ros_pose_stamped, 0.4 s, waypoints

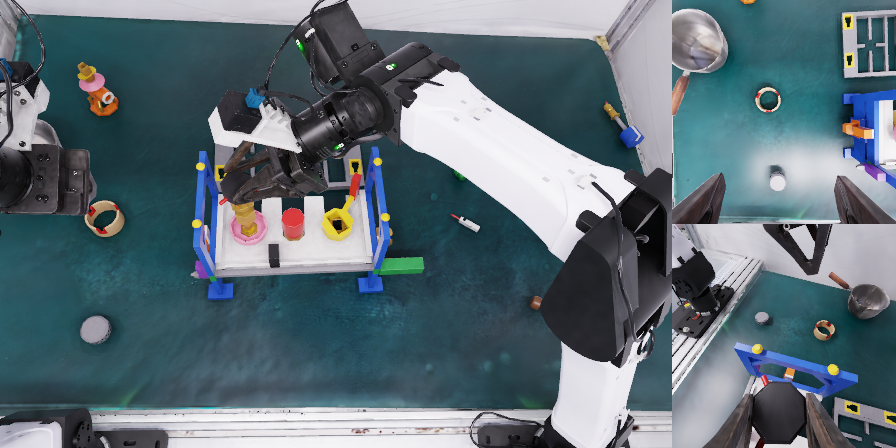R 290 104 220, -26 82 -51, 95 30 -1, 39. L 274 313 225, 40 0 -91, -1 -100 0, 75. Camera -14 21 724, 44 -5 -90, -2 -100 5
right_pose: {position: {x: 0.2896, y: 0.1043, z: 0.2201}, orientation: {x: -0.513, y: -0.700, z: -0.291, w: 0.402}}
right_gripper: {position: 0.0390}
left_pose: {position: {x: 0.2744, y: 0.3125, z: 0.2255}, orientation: {x: 0.978, y: -0.004, z: 0.207, w: 0.001}}
left_gripper: {position: 0.0753}

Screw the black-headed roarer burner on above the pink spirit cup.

right_pose: {position: {x: 0.2928, y: 0.1039, z: 0.2119}, orientation: {x: -0.519, y: -0.696, z: -0.285, w: 0.406}}
right_gripper: {position: 0.0005}
left_pose: {position: {x: 0.2739, y: 0.3129, z: 0.2262}, orientation: {x: 0.979, y: -0.004, z: 0.206, w: 0.000}}
left_gripper: {position: 0.0761}
